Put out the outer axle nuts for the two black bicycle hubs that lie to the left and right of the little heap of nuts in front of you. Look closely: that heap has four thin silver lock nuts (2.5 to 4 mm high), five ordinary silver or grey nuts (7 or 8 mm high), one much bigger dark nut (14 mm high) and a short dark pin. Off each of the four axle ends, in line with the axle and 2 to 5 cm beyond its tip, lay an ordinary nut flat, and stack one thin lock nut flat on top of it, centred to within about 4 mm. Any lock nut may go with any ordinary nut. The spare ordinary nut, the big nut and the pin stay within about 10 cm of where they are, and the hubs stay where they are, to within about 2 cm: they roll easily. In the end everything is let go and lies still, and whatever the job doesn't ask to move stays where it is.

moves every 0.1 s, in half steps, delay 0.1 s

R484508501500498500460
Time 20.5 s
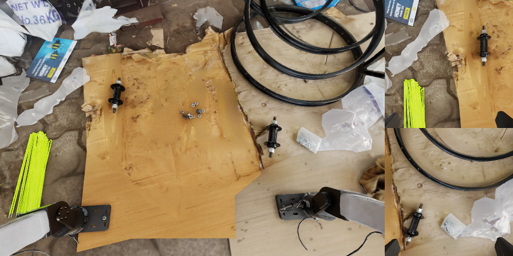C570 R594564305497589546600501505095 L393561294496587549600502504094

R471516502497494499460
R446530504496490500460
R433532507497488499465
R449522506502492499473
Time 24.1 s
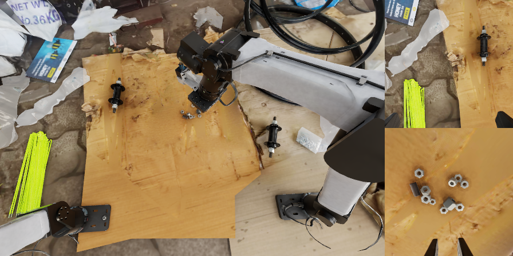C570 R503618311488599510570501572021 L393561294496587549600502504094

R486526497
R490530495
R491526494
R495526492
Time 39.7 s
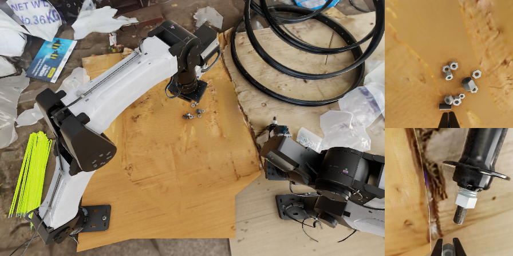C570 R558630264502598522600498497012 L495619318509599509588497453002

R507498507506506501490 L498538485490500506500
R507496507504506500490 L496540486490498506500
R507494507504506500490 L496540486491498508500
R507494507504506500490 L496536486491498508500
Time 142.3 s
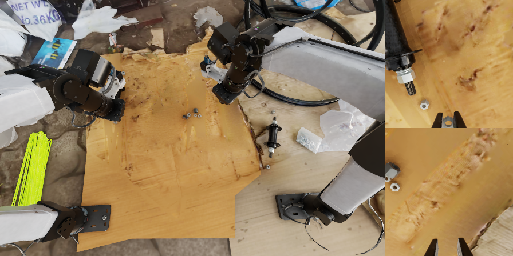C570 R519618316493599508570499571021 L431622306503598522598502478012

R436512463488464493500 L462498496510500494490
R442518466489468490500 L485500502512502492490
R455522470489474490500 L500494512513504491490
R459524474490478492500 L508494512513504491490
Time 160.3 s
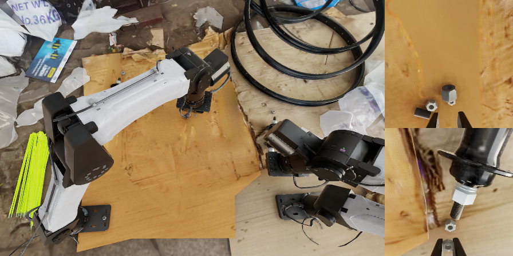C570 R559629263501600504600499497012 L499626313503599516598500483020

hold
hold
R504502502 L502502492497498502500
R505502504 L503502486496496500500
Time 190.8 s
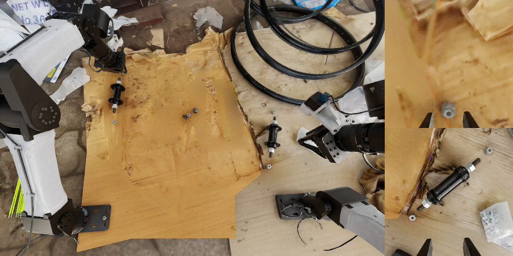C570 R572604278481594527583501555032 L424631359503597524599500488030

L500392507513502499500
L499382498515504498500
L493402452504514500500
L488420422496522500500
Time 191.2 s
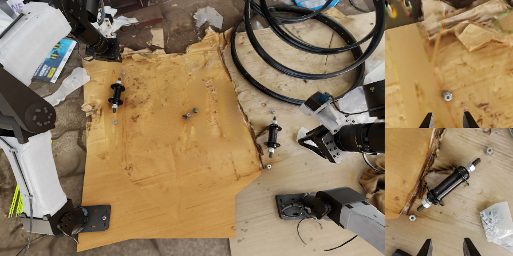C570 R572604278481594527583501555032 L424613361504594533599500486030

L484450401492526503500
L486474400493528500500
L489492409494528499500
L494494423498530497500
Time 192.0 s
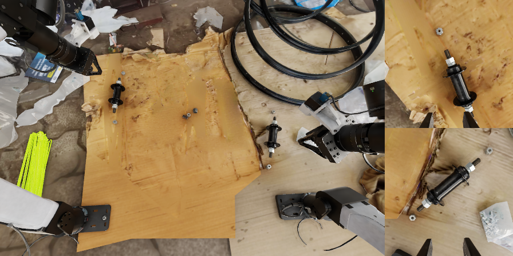C570 R572604278481594527583501555032 L419599331510595530592502462030

L500496448500522496500
L501504457497518495500
L502522463495514496500
L503530472495510496500
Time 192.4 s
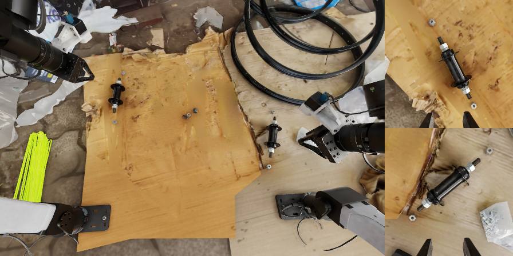C570 R572604278481594527583501555032 L418596324513594531589503455030

L504536476495508496500
L502532485497506495500
L502526489498504494500
L504520495501504494500
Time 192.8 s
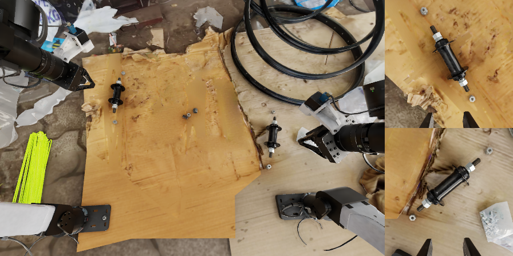C570 R572604278481594527583501555032 L418600320514595528588502452030

L505522497
L504526500
L506528501
L506522501
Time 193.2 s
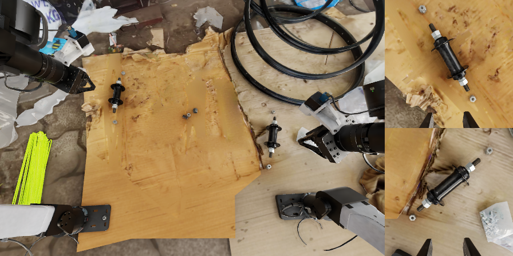C570 R572604278481594527583501555032 L418601320514595529587502452030

L504518502
L506516501
L504516500
L504516500497500495500
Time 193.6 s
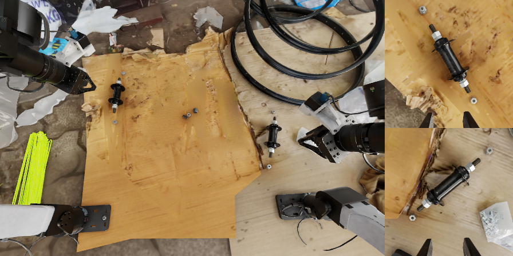C570 R572604278481594527583501555032 L418601320514594530587502451030

L505516497497500495500
L503516498497500495500
L503516498497500495500
L505516497497500495500
L505516497497500495500
L503516498497500495500
L504516500497500495500
L504516500497500495500
L504516500497500495500
L504516500497500495500
L504516500497500495500
L503516498
L503512498
L502510499
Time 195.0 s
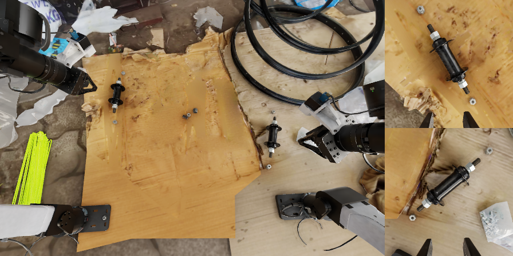C570 R572604278481594527583501555032 L418602320516594529587501451030

L503508501
L500508500
L500508500
L500508500
L500508500
L500508500
L500508500
L500508500
L500508500
L500508500
L500508500
L500506500
hold
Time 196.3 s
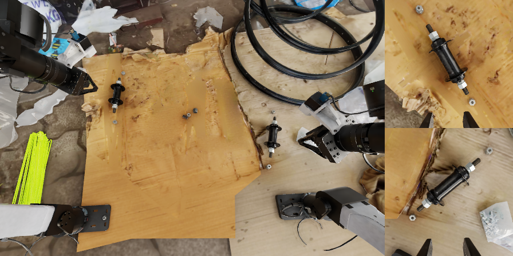C570 R572604278481594527583501555032 L418603320516594529587500451030

hold
hold
hold
hold
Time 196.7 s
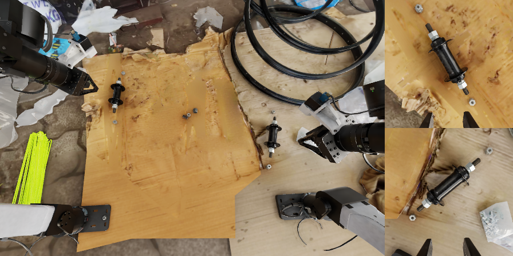C570 R572604278481594527583501555032 L418603320516594529587500451030

done
